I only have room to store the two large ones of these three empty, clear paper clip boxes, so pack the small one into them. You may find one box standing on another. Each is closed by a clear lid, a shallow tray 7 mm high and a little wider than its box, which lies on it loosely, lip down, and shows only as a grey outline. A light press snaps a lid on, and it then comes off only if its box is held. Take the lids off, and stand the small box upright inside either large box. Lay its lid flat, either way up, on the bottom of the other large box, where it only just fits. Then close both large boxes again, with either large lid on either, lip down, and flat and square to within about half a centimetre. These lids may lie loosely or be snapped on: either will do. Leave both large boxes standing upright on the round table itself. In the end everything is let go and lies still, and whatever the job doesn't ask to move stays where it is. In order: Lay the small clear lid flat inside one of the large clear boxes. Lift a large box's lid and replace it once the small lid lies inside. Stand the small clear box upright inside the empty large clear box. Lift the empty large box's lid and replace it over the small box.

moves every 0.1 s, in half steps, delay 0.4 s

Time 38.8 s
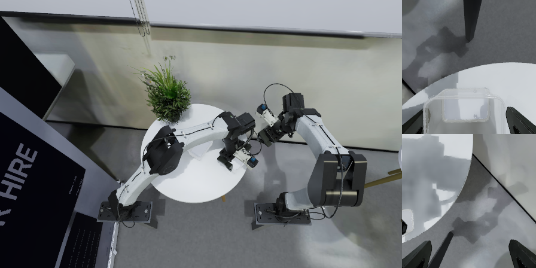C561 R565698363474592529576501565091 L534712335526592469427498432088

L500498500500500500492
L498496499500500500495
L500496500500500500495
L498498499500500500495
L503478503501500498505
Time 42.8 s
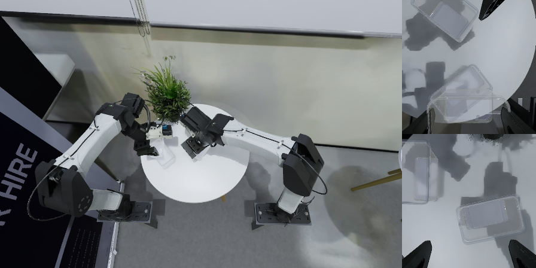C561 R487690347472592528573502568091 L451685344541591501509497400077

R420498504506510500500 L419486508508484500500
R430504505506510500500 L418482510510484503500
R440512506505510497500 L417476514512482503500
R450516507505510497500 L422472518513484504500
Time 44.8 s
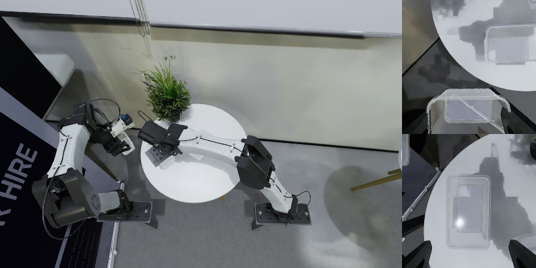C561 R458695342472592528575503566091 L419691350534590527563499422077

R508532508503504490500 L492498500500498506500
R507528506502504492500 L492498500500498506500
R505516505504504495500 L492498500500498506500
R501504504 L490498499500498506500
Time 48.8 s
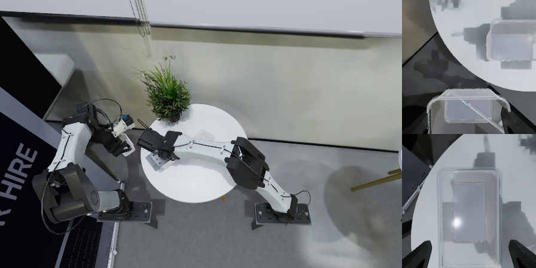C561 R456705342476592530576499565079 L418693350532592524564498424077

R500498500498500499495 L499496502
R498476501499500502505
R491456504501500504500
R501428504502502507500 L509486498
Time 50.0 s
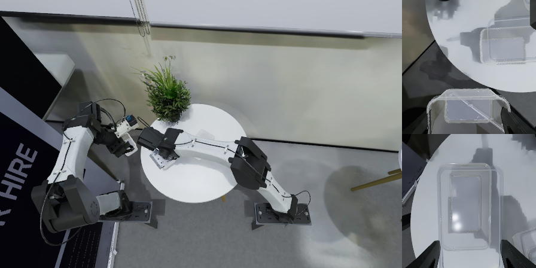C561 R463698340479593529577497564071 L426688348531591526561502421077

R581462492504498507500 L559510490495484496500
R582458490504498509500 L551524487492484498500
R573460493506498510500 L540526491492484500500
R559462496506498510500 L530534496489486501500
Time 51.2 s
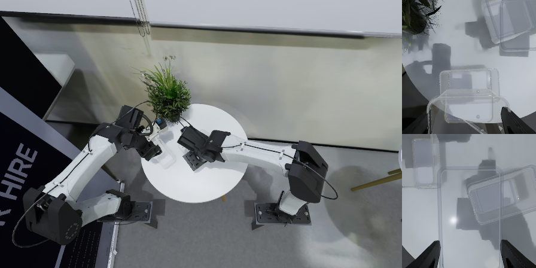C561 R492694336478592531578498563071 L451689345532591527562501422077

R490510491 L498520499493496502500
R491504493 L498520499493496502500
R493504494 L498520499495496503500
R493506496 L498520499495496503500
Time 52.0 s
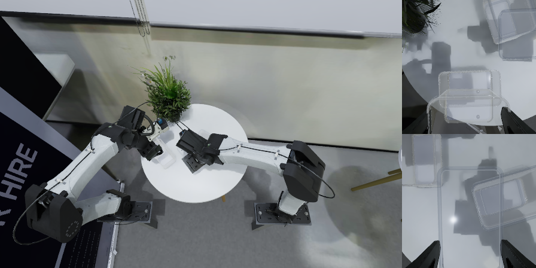C561 R490698335477592531577498564071 L451690346532591527563501422077

R497492497 L499518498495496503500
R497492497 L497518497495496503500
R497492497 L496516499495496503500
R494492498 L496516499495498503500
R494492498 L496516499495498503500
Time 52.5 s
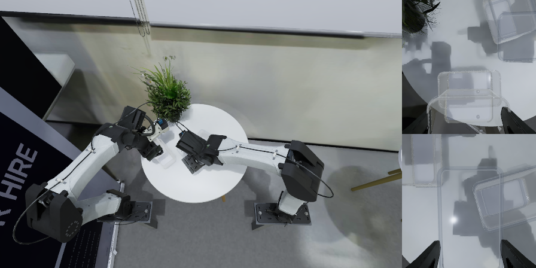C561 R490699335477593530577498564071 L452691346532591527563501422077

R496492499 L496516499495496503500
R496492499 L496516499495496503500
R496492499 L496516499495496503500
R496492499 L496516499495498503500
R496492499 L496516499495498503500
R496492499 L498514499
R496492499 L498512499
R496492499 L498512499
R496492499 L498510499
R498492499 L498510499
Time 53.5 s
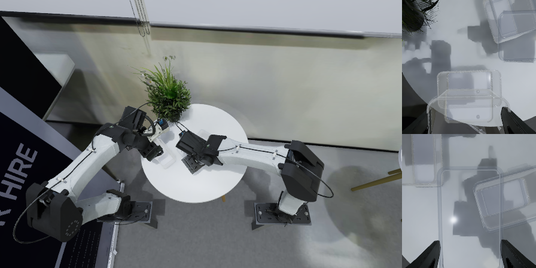C561 R490699335477592530577498564071 L452691346532591526563501422077

R498492499 L499510498
R498492499 L499508498
R498492499 L499508498
R498492499 L498506499
R498492501 L499508498
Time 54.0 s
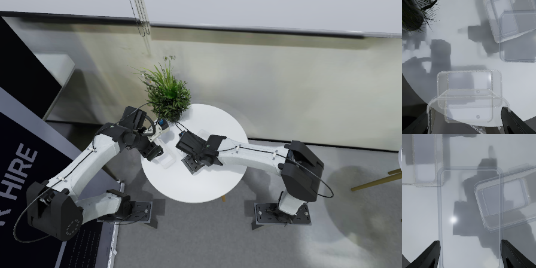C561 R490699335477593530577498564071 L451692345531592526563500422077

R498494501 L499508498
R498494501 L499508498
R499494502 L498506499
R499492502 L498506499
R499492502 L498504499
R499494502 L498504499
R499494502 L500504500
R499492502 L498504499
R499494502 L498504499
R499494502 L500504500
R499492502 L500504500
R499494502 L498504499
R499494502 L502510501
R499494502 L503514503
R499492502 L507524504496498499500
R499494502 L509530505
R499494502 L512534503
R499494502 L514534502
R499494502 L510534501
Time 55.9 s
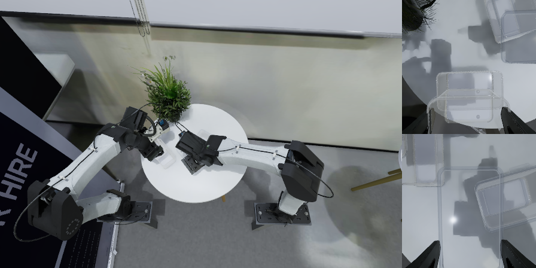C561 R490699335477593530577498564071 L452694347531591526563500423077

R499494502 L504534499
R499494502 L501534498
R499494502 L499534496
R499494502 L499534496
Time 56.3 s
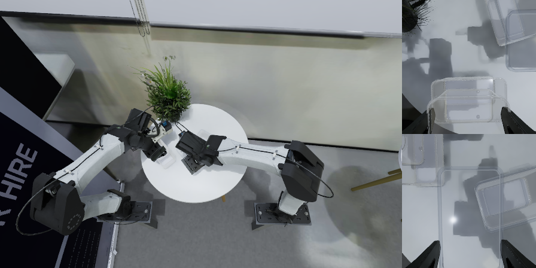C561 R490699335477593530577499564071 L454698348532591526563500423077

R500496500 L497534495
L497524495
L499522496
L501520498
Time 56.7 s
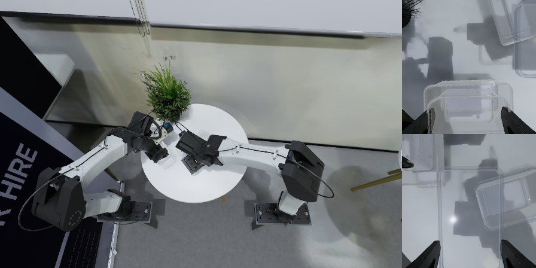C561 R490699335476592530577499564071 L455703348532591526564500423077

L499522498
L497518495
L497516497
L498518499
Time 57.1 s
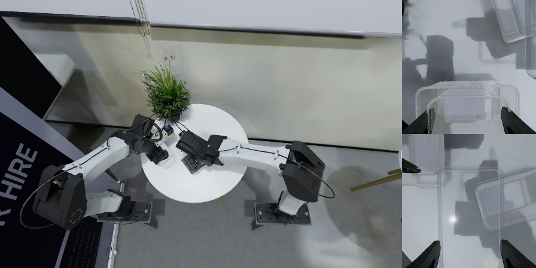C561 R490698335476592530577499564071 L455707348532591526564500423077

L499518498
L497516497
L497512497
L499508498
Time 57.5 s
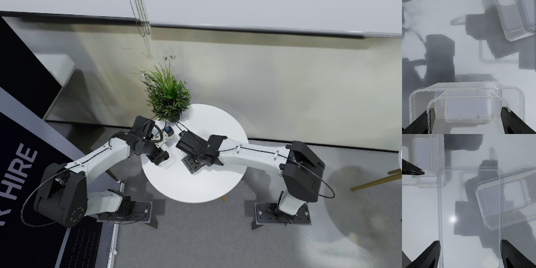C561 R490698335476592530577499564071 L455709348532591526564499423077

L499508498
L499506498
L499506498
L499506498
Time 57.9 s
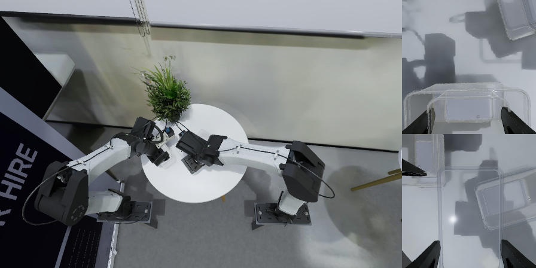C561 R490698335476592530577499564071 L455710347532591525564499423077

L499506498
L499506498
L498504499
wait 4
L500500500501498498514
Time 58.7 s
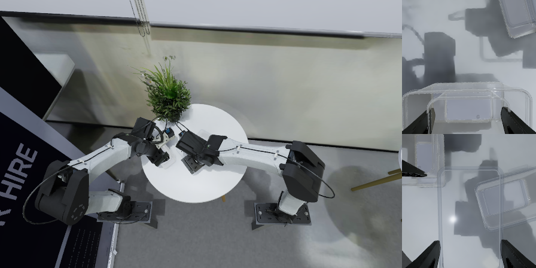C561 R490698335476592530577499564071 L454711347531592525564499423077

L500500500501498498509
hold
hold
hold
hold
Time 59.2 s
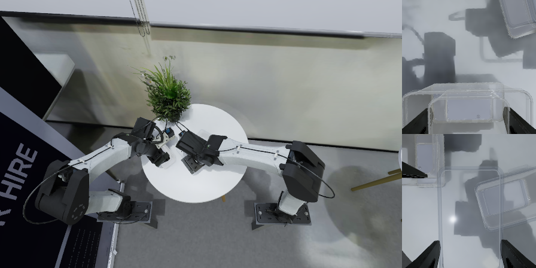C561 R490698335476592530577499564071 L454711347531592525564499423087

hold
L507480510
L513462520505500497500
L514432523507500496500
L517404528512502495500
L516406523514502494500
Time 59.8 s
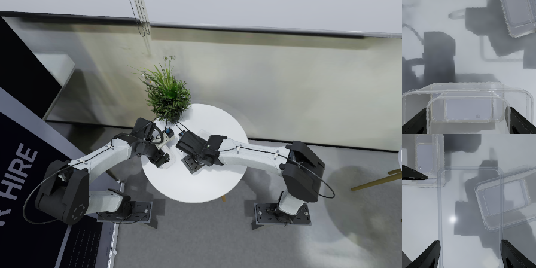C561 R490698335476592530577499564071 L454711347531592524565498424086

R486488504 L501406527514500494505
R474476509501500502500 L481410522509500496505
R463466514 L475410524509500496500
R447466518 L462408531512502495500
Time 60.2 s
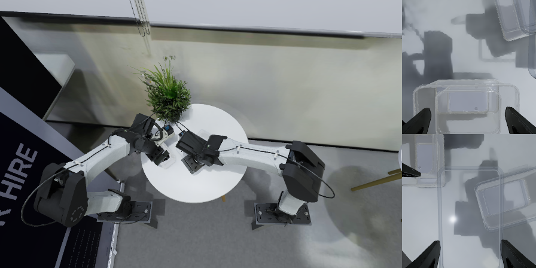C561 R490698335476592530577499564071 L455703348532592525565498424086

R438476520500500500500 L454412529509506496500
R431480522 L449414527509508496500
R445490518 L464430525511510497500
R442496521 L459438526509512496500
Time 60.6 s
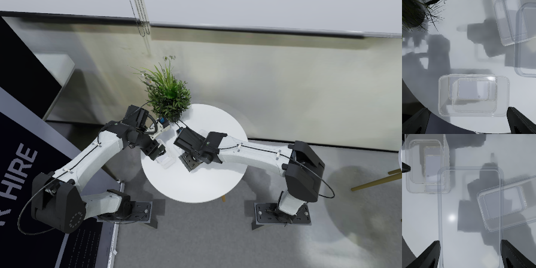C561 R484691337473591532577501564071 L448691349530592525568498427090

R435504523501500498500 L450440523505512497500
R424508526 L440436529505510497500
R447514518 L463450527507512496500
R452522516 L459464526509514496500
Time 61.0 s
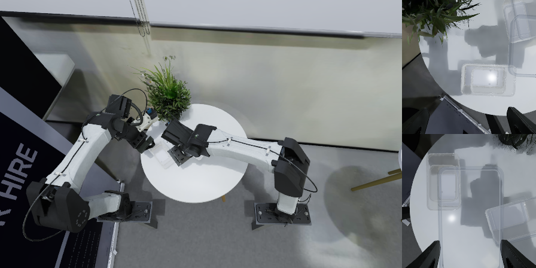C561 R476686339472591531576501564071 L441683351529592526569499427090

R453528514 L445474524507512496500
R453530514 L443476524507510498500
R464546509500500494500 L458478523509512498500
R472554504498500491500 L469480520509514496500
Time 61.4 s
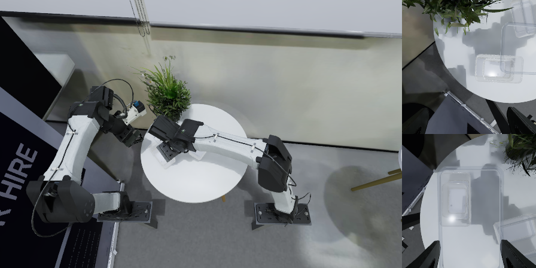C561 R467685342471590531576502565071 L431677354529592525568498427090

R478556504498500491500 L489494518505512495500
R482554503500500494500 L504508514504512495500
R487544503500500494500 L513510512502512494500
R496542501500502492500 L514514510501508496500
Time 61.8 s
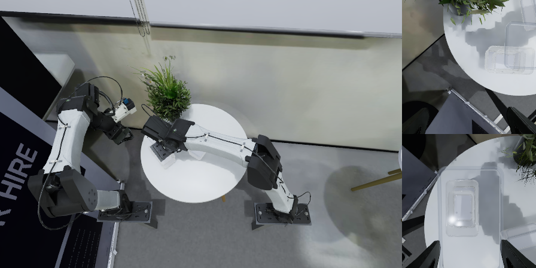C561 R461689343471591531576502565071 L422676356529592525568499427090

R500546500499502489500 L514520510499506496500
R502546501499502489500 L514522508499506496500
R504546501499502489500 L514522508497506495500
R504546501499502489500 L515520506497504495500
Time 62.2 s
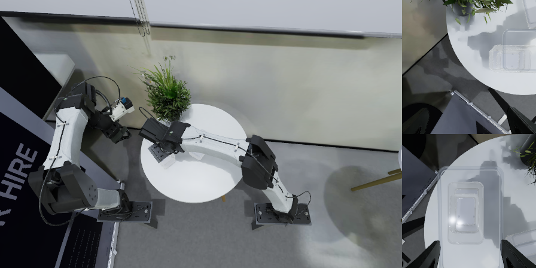C561 R459691343471591531576502565071 L421678358530592526567500425090

R506548502499500489500 L515518506497504495500
R506552500499500487500 L515518506497504495500
R506552500497500487500 L512512503497504495500
R506548500499500487500 L512508501495502495500
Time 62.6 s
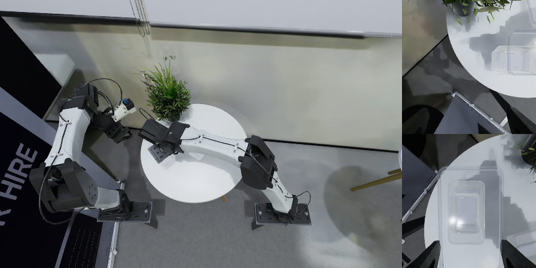C561 R459692343471591530576502565071 L421680360530592527566500425090

R506548502499500489500 L510504501497502495500
R506546500499500489500 L510504501497502495500
R506544500499500489500 L510504501497502495500
R506542502499500489500 L510504501
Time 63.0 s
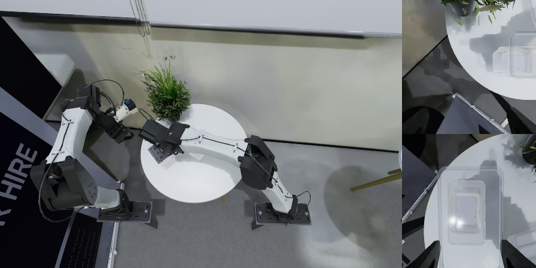C561 R459692343471591530576502565071 L422682360530592526565500424090

R506542502499500489500 L510504501
R506542502499500489500 L510504501497504495500
R506542502499500489500 L510504501497504495500
R506542502499500489500 L510502501
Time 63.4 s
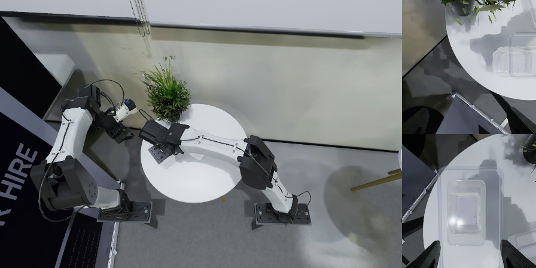C561 R459693343471591530576502565071 L422682360530592526565500424090

R506536502499500489500 L510500501
R504524501500500492500 L510500501
R502510501 L508500500
L508500500
L508498500
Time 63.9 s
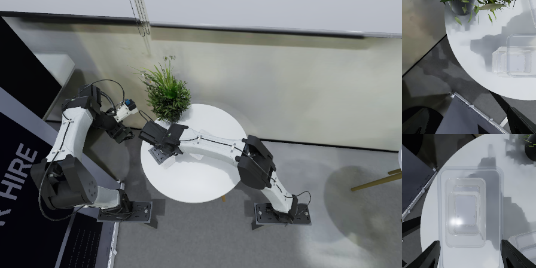C561 R459697343474592530576500565071 L422683361530592525565499424090

L506498500
L506498500
L506498500
L506498500
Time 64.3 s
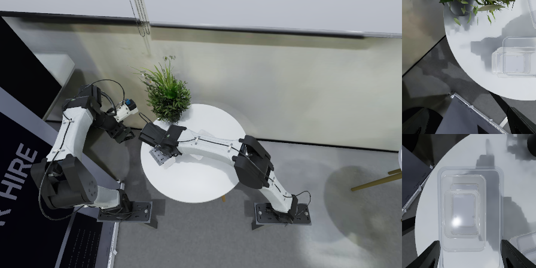C561 R459698343476592530576499565071 L422683361531592525565499424090

L504498499
L504498499
L504498499
L504498499
R500496500 L504498499
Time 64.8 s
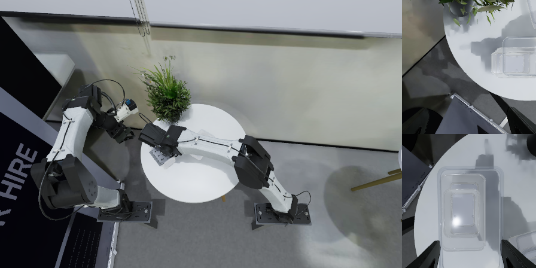C561 R460698343476592530576498565071 L422683361531592525565499424090

R498496501 L504498499
R500496500
R500496500
R499496502
R496502499
